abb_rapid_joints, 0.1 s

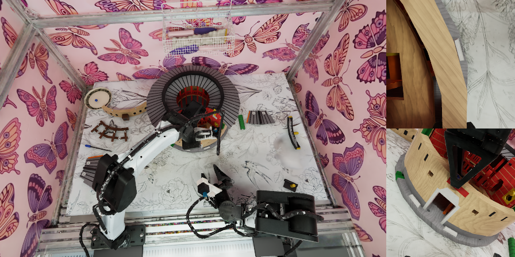R joints 77 103 10 82 57 -26, 205 -60 106, 94 31 -14, 33 -75 58, 61. L joints -41 120 102 -58 7 48, 335 -14 114, 11 -26 -96, -99 -3 -11, 16. Camera 25 7 869, 44 -2 -90, -6 -100 -1
T_ROB_R: MoveAbsJ [76.6,103.1,9.9,81.7,56.9,-26.4], vmax, fine, tool0;
T_ROB_R: g_MoveTo 61.0;
T_ROB_L: MoveAbsJ [-41.4,119.7,102.3,-57.7,6.9,47.9], vmax, fine, tool0;
T_ROB_L: g_MoveTo 15.7;

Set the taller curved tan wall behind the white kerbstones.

T_ROB_R: g_MoveTo 61.8;
T_ROB_L: MoveAbsJ [-40.9,121.4,105.1,-60.7,8.2,48.4], vmax, fine, tool0;
T_ROB_L: g_MoveTo 0.0;
